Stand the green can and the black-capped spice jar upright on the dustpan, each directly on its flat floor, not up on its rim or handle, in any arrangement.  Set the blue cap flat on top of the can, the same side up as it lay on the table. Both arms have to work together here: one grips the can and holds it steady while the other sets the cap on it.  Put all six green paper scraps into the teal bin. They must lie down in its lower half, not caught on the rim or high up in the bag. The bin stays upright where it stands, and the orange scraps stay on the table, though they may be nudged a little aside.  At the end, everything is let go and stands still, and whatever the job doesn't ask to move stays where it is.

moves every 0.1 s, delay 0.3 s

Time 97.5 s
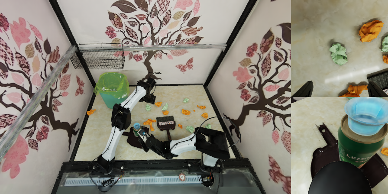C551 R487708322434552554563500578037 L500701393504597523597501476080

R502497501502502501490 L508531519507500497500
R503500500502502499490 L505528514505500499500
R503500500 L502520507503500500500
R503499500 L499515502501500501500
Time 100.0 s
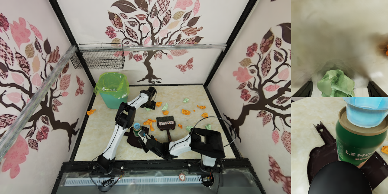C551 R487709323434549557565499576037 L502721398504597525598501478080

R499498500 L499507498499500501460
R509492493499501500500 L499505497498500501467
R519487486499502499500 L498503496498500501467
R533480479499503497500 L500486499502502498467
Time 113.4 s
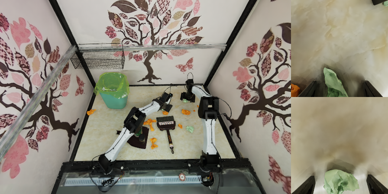C551 R589720416506597524596501473078 L544721401540577549576502435058

L499504498499501501474
L498502498499500501474
L497486496500501500474
L497470496502502498490
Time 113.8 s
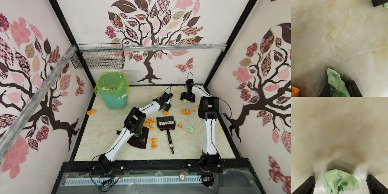C551 R589720416506597524596501473078 L544721402540577550576502436027

R500502500500500500460 L496447493503503497490
R500504500499500500460 L494423492505504496490
R500504500500500500460 L496396493509504493490
R500504501500500500461 L499372497513504489490
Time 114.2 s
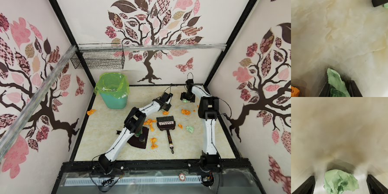C551 R589720416506597524596501473069 L544721402540577549576502435027

R500504499499500500471 L497364498514504488490
R500503497499500500473 L493368497514504489490
R500487493498500500473 L482377499512502491490
R500472490497500500473 L468383502510499492490
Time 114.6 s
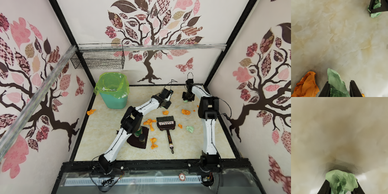C551 R589720417506597525596501473028 L542703399541576551575504434027

R498455485495500500490 L449392506509495493490
R496441483494500500490 L436398508508493493490
R480440484496500499490 L425411506506490494490
R464445485498500497490 L422420505505489495490
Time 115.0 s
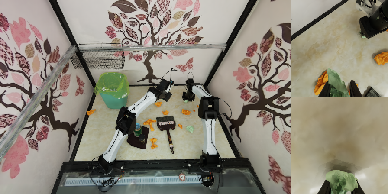C551 R589717416506597523596501473028 L537677401544570556575506434027

R438466489501499497490 L420429499504489496490
R420481496505498497490 L420435495503489497490
R414493493506497498490 L420438490504488497490
R418496490507498498490 L419441487504488497490
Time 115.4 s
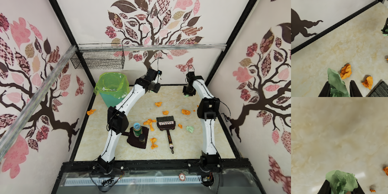C551 R581698417507596527597500474028 L511660407534570563585506447027

R424498487507500499490 L419444487504488497490
R427498483507501499490 L419448489504487497490
R428497478507501499490 L419455492505486498490
R427498474508500500490 L421457493506486498490
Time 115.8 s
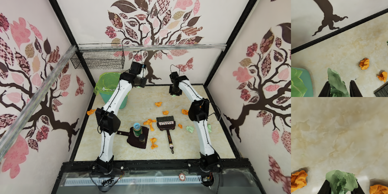C551 R554697414506595532598499482028 L487650408524571566591506460027

R428500469508500500490 L421456493509487498490
R430500465508500501490 L421455493511486498490
R433496467510501503490 L424462496512487498490
R436496468511501504490 L429473500512488499490
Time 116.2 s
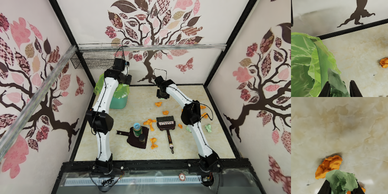C551 R528698407505593538599500488028 L459648410510574567597507478027

R452510479510501505490 L454500509508493499490
R466523489509501506490 L476520517505497500490
R486534498506502504490 L496536513497501499490
R498533506505503503490 L505548510490502499490
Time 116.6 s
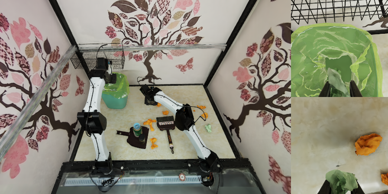C551 R504702394501590543600502493028 L432648410497574567600507497027

R501521507504503502490 L504557504483502500490
R503517505503503501490 L503560496478502501490
R506512502501502499490 L499550492479501504490
R509512499500502497490 L494540491480500507490
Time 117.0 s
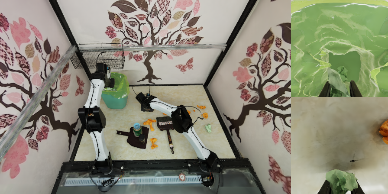C551 R499714389499590545600503495028 L428665413495581558600507499027

R511510497499502496490 L491533491483500509490
R512510496498502495490 L489533492485499510490
R512509496498502496490 L488534488486499510490
R511509497498502496490 L488533488487498510490
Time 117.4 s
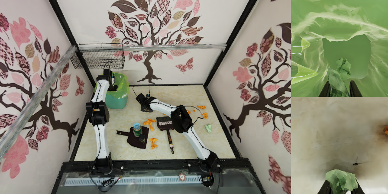C551 R498716390498589546600505495028 L427688412492593535599510497027

R511509497498502496490 L492523492491499507490
R511509497498502496490 L496516496494500505490
R511508497498502496490 L499501499498500502490
R511508497498502496490 L500491501
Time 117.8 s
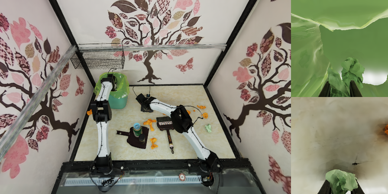C551 R498717390499589546600504495028 L423706409482597515598519495027

R511508497499502496490 L501486501
R510508497499502496490 L501485500
R510508498499502496490 L501487499
R510508498499502497490 L501486499
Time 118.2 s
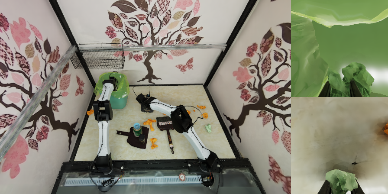C551 R498717390499589545600504495028 L422710409481597512598520495027

R510508498499502497490 L501487499
R510508498499502497490 L501487499
R510507498499502497490 L501487499
R509507498499502497490 L501487499
R508505499499502497490 L501487499
R506503499 L501487499
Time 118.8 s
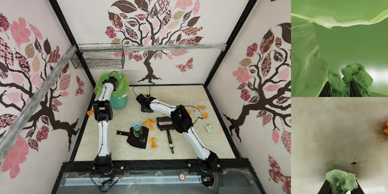C551 R499717389499589545600503495028 L422710409480597512598520495027

R506503499 L501487500
R506503499 L501487500
R506503500 L501487501
R506503500 L501487502
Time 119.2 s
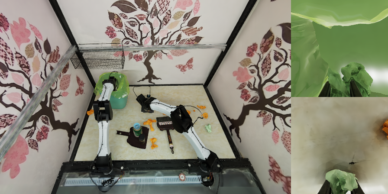C551 R500718389500590544600503494028 L422710408480597512598520495027

R505503500 L501487502
R505503500 L501487503
R505503500 L501487503
R505503500 L500487503503500501490
R505503500 L500487503503500501490
R504503500 L501487503503500500490
R504503500 L501487503503500500490
R504503500 L501487504503500500490
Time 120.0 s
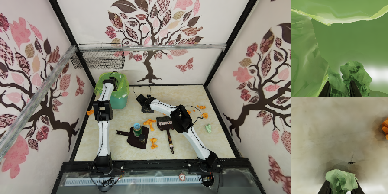C551 R500718389501590544600502494028 L422710408480597511598521494027

R504503500 L501487504504500500490
R504503500 L501488504504500500490
R504503500 L501490503503500500490
R503503500 L500490503503500500490
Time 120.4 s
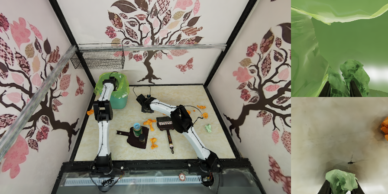C551 R500718389501590544600502494028 L422710407480597511598521494027

R502503500 L500490504503500500490
R502503499 L501490504503500500490
R501503500 L501490504503500500490
R501502500 L501489504503500500490
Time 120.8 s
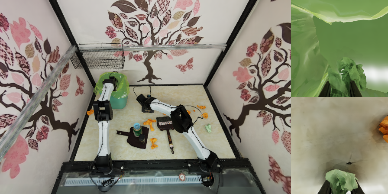C551 R501718389502590544600501493028 L422709408480597511598521494027

R501502500 L500489504503500500490
R501502500 L500490504503500500490
R501502500 L500490503503500500490
R501502500 L500491503
R501502500 L501491503503500500490
R501502500 L501491503
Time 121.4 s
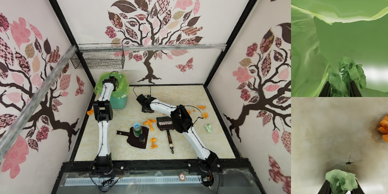C551 R501718389502590544600501493028 L422709408480597511598521494027

R501502500 L500491503
R501502500 L500491503
R501502501500500500530 L500489512507500500530
R500502501500500500530 L500487521511500500530
R500501500500500500525 L500487516509500500525
L500488509506500500500
R501486495 L505474510509501497500
R503471491499500498500 L509459514515501493500
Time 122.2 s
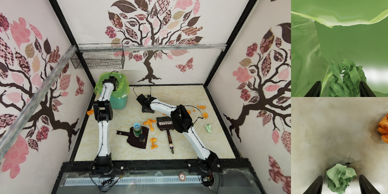C551 R501718389502590544600501493056 L422709409480597513598521495055

R506453486498500498500 L514442516519502490500
R507433485498500498500 L517430517523503488500
R523432496499499501500 L517423518526503487500
R539435505500497503500 L516425517527503487500
